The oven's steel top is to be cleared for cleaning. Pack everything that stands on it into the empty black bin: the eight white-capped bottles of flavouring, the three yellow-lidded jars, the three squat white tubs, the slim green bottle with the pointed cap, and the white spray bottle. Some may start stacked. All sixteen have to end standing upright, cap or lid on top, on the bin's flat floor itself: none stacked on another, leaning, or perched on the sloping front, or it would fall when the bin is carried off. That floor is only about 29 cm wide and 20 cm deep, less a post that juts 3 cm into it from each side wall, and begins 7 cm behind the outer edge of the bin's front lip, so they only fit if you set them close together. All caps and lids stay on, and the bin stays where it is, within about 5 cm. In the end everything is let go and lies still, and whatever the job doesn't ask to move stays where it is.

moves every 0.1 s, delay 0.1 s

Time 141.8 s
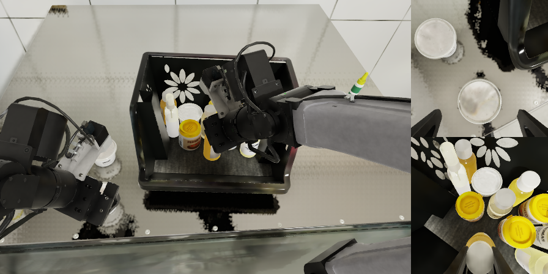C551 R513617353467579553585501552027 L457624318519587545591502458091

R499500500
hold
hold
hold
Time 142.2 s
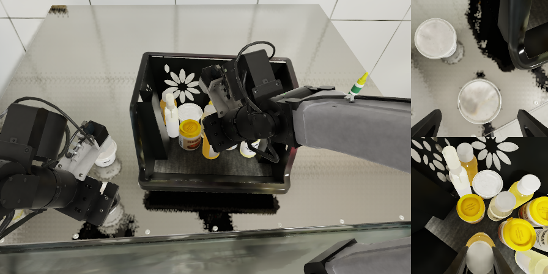C551 R513617354467578553585500553027 L457624318519587545591502458091

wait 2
R500503505 L501507502
R499506510 L501513503
R498506510 L501514503
R499503512 L502513504
R500498513 L502510506
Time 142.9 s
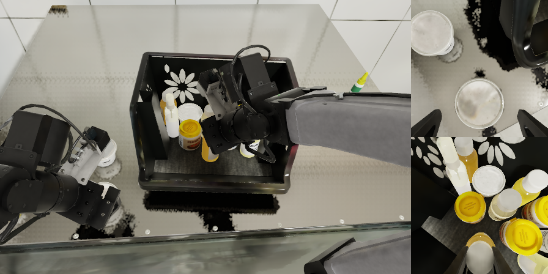C551 R512620354467579551585501553027 L457628318519588544591502458091

R500497514 L502510506
R499497513 L502509505
R498497513 L502508505
R499498512 L502508505
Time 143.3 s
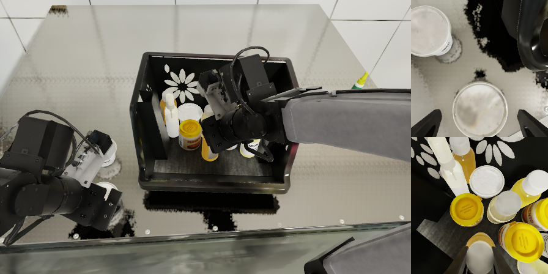C551 R512621356467579551585501553027 L457631319519587545591502458091

R500499512 L502509504
R501499510 L502507503
R501499507 L502503502
R502499505 L502501502
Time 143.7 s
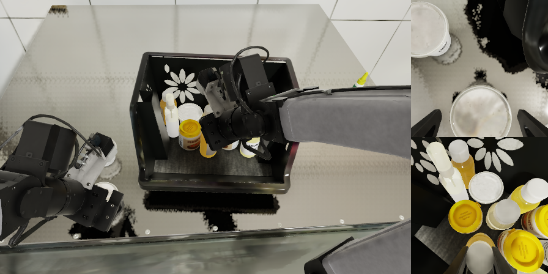C551 R511621358466577553584501554027 L457634320519587545591502458091

R502500504 L502501501
R502499504 L502501501
R502499504 L501502500
R502500503
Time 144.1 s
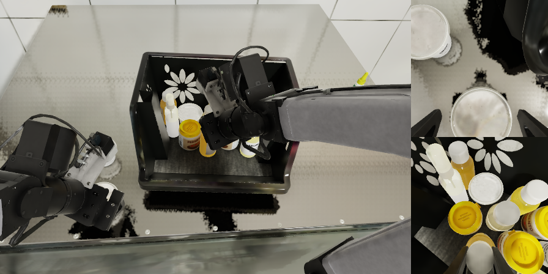C551 R511621359466577553585501553027 L458634320519587545591502458091

R503500502
R502499500
hold
hold
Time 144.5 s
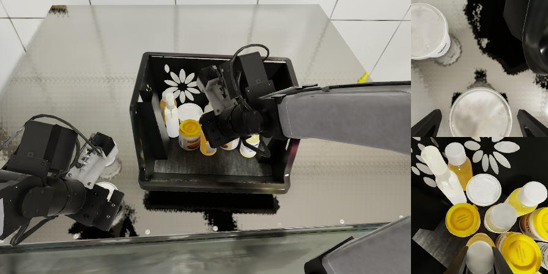C551 R511621360466578553585501553027 L458634320519587545591502458091

hold
hold
hold
R500499500499500499514 L500500501500499500460
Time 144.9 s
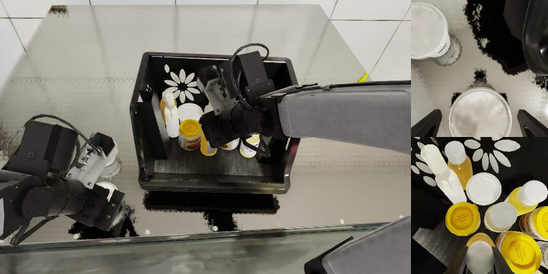C551 R512621360466578553585501553027 L458634320519587545591501458091

R500499500499500499513 L499500501500499501460
R500500500500500500512 L499499501500499501460
R501503499 L499499500500499501460
R502504498 L499499500500500500460
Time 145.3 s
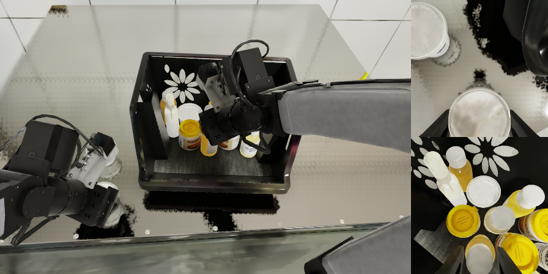C551 R511620360466578553585501553039 L458634320519587545591501459064

R502504498 L499499500500500500460
R503496495 L499491500
R504488493 L500483500
R510474494499502500500 L502468499
R514458496501503501500 L503455500501500500490
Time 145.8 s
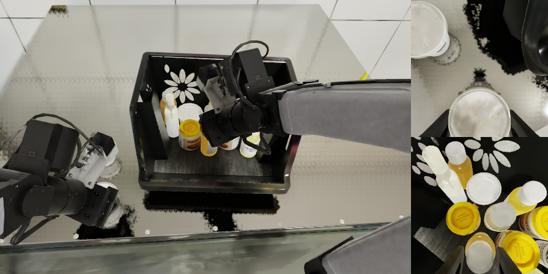C551 R512621359467579551585501553039 L458633320519588544591501459064

R521444505504506502500 L510445500501498500490
R527441509504508502500 L516445495498496500490
R532449509502509501500 L521454492496493501490
R532458508500509501500 L521463492495490501490
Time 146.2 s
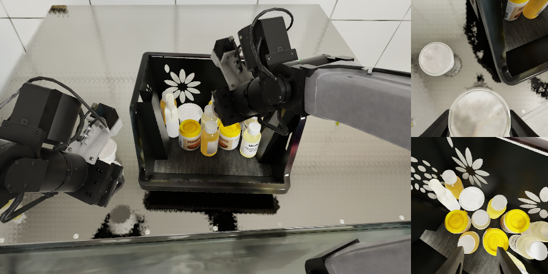C551 R519605362470576557589500546039 L464616323521585548590502457064

R532465506500509501500 L521474495495488501490
R531468506500508501500 L521481499495487502490
R531470508502508501506 L524485504496486502490
R532470510503508502506 L527487509498486501490
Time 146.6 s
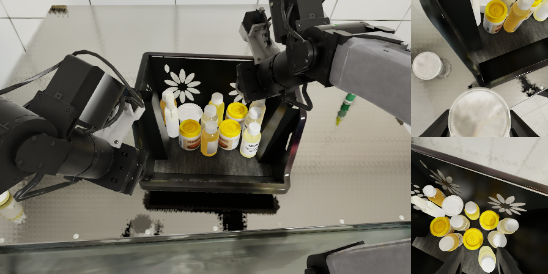C551 R530596367478576561594500535040 L475607322519587546592500461064

R532474511503508502505 L529491513499486501490
R533477513503508502500 L529494515501487501490
R533480514503507502500 L530497517501488501490
R533485516503507502500 L531497519502488500490
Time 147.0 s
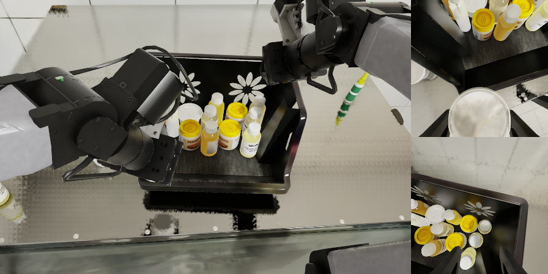C551 R543589372485574566597499523045 L487607324514589544595501468064

R533491517502507502500 L532497522503488499490
R533495518502507502500 L534497524505489499490
R533495519502507502506 L535499526505489498490
R534494521504507502506 L536500527505490498490
